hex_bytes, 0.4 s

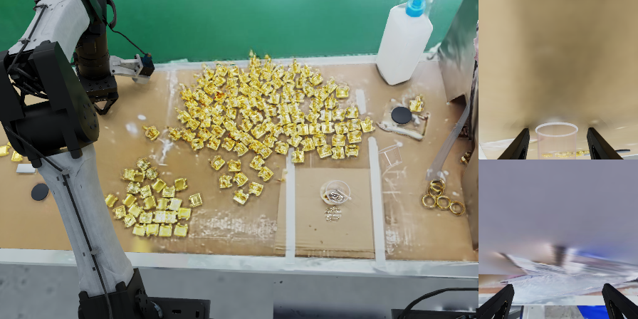R 543 463 81, 7 54 84, 100 -5 -5, 95. L -391 682 455, -33 93 -14, 37 -1 -93, 60. Camera 696, -12 91 40, 99 13 0

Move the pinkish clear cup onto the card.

8008008008008008000007F67FD7FC8138077F969E
